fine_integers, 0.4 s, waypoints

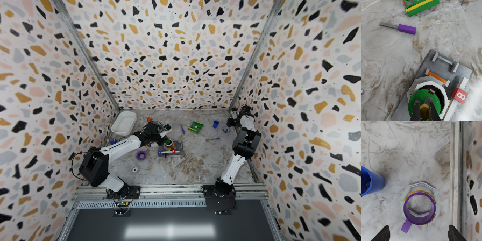R 470 -490 114, 48 2 -88, 3 -100 0, 65. L 320 43 141, 40 -55 -73, -81 -58 0, 10. Camera -138 -48 898, 64 -2 -77, -1 -100 1
46983,-48988,11371,-30305,-467,-7807,6494,31955,4283,14146,23570,-12148,9284,1039

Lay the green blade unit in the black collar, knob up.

46995,-49006,11416,-30298,-436,-7818,6510,31668,3354,14828,22925,-12287,9648,0
